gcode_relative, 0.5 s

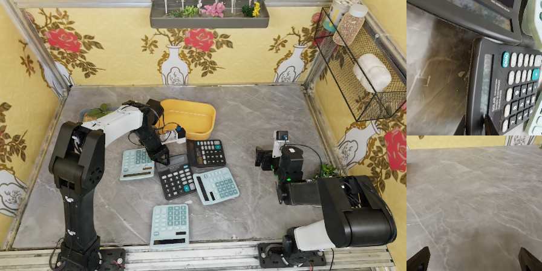R 345 -295 67, 89 2 -46, 0 -100 -5, 93. L 318 93 53, -24 -35 -90, -86 -36 37, 18. Camera -108 -15 829, 57 -4 -82, -4 -100 2

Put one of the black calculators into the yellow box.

T2 G91 G1 X0.9 Y-0.4 Z38.6 A-3.4 B0.6 C6.4 S0.0
